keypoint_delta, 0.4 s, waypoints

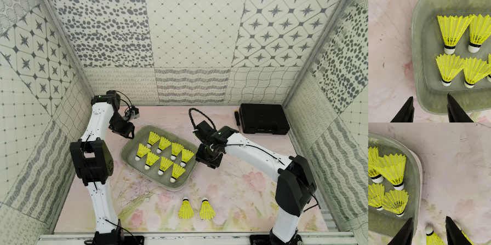R 85 762 401, -18 97 13, 90 22 -37, 41. L -267 751 537, 19 98 7, 86 -13 -49, 42. Camera 878, 0 77 64, 100 0 0

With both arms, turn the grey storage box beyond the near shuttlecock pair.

R479508502502502502504501484 L486521521523490499519500506
